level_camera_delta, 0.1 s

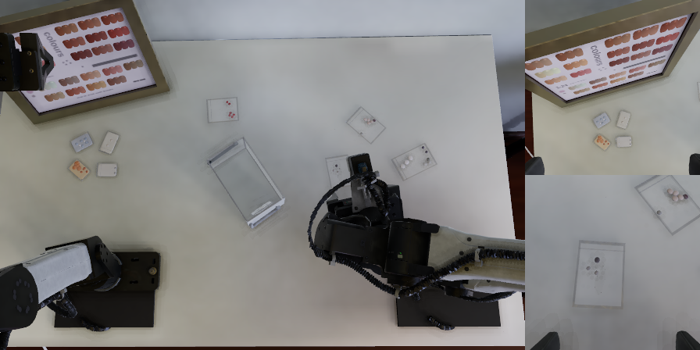R 149 803 132, -7 78 63, 97 -8 21, 75. L -352 555 273, 3 90 44, 100 -2 -3, 93. Camera 851, -2 98 20, 100 3 0

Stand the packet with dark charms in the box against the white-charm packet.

R488491508510503510501 L500500500500500500501
